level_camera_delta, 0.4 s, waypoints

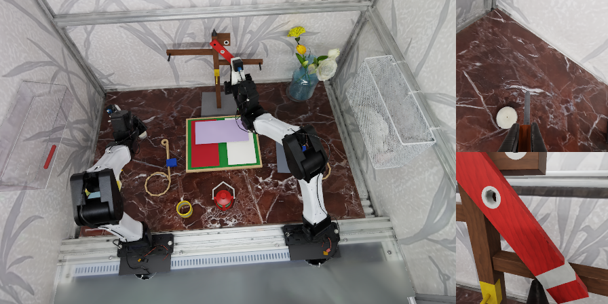R 7 711 719, -27 -7 96, 96 -2 27, 0. L -388 851 569, -19 57 80, 81 -37 46, 12. Camera 987, -1 89 45, 100 1 0

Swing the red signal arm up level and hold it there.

R527473496500500502500 L553459502507503479488
